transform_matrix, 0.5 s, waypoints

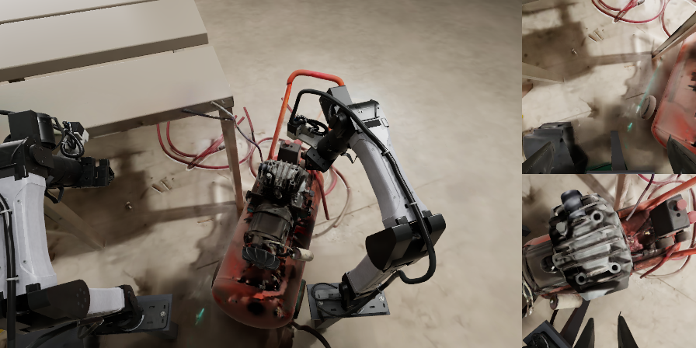R 305 -206 725, 24 29 -93, 76 -65 -1, 17. L 274 350 763, 46 -1 -89, 0 -100 1, 92. Camera -150 -43 1363, 56 -4 -83, -6 -100 0
right matrix: 0.602 0.762 0.238 0.305 0.706 -0.647 0.288 -0.206 0.373 -0.005 -0.928 0.725; gripper: 0.017
left matrix: 0.886 -0.004 0.464 0.274 -0.001 -1.000 -0.007 0.350 0.464 0.006 -0.886 0.763; gripper: 0.092

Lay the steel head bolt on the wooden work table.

right matrix: 0.414 0.894 0.170 0.309 0.819 -0.448 0.358 -0.162 0.396 -0.009 -0.918 0.723
